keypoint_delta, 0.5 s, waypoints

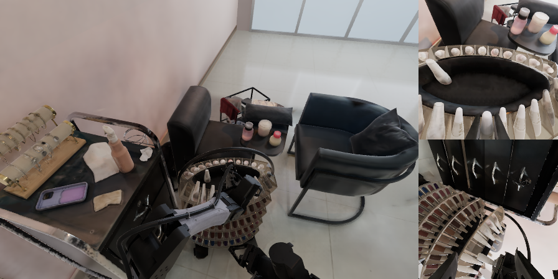R 77 710 197, -69 52 50, -52 -84 16, 59. L 78 724 462, 0 55 83, 99 -11 7, 13. Camera 1111, -1 71 70, 100 2 0

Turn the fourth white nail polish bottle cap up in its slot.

R500503500504505499499498502 L501515503481503500497499499
